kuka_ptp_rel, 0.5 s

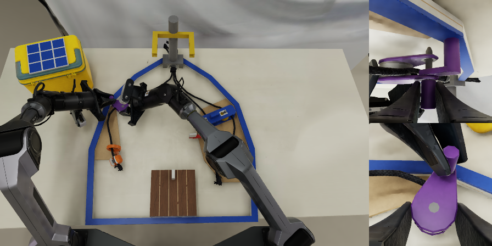R joints 35 159 -143 46 49 -62, 450 181 45, 12 73 -67, 98 -19 -3, 42. L joints 12 127 -77 -70 55 -59, 470 231 67, 40 -71 -58, 87 50 0, 13. Camera 9 14 857, 42 -5 -90, -2 -100 5

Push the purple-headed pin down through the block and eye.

R: PTP_REL {A1 0.00, A2 0.04, A3 -0.19, A4 -0.10, A5 0.11, A6 0.17}
R: GRIP(0.0)
L: PTP_REL {A1 0.15, A2 0.24, A3 -0.33, A4 -0.08, A5 0.69, A6 -0.41}
L: GRIP(30.1)
